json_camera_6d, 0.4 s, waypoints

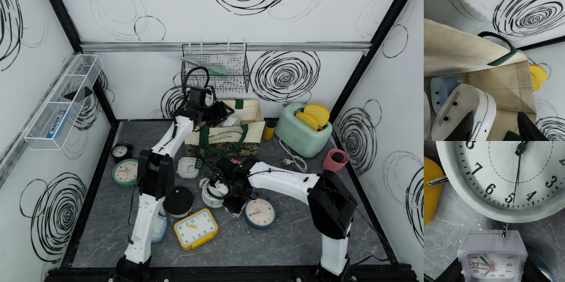R 88 241 870, -6 63 78, 54 -64 56, 58. L 68 -112 972, 78 -6 63, 54 -43 -72, 52. Camera 886, 0 -64 -77
{"right": {"position": [0.088, 0.241, 0.870], "rotation": [-0.842, -0.450, 0.299, 0.537, -0.635, 0.555], "gripper": 0.058}, "left": {"position": [0.068, -0.112, 0.972], "rotation": [-0.315, -0.899, 0.303, 0.544, -0.433, -0.719], "gripper": 0.052}}

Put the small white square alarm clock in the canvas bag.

{"right": {"position": [0.081, 0.164, 0.830], "rotation": [-0.650, -0.709, 0.274, 0.734, -0.493, 0.466], "gripper": 0.044}, "left": {"position": [0.065, -0.125, 0.924], "rotation": [-0.328, -0.648, 0.687, 0.245, -0.761, -0.601], "gripper": 0.052}}
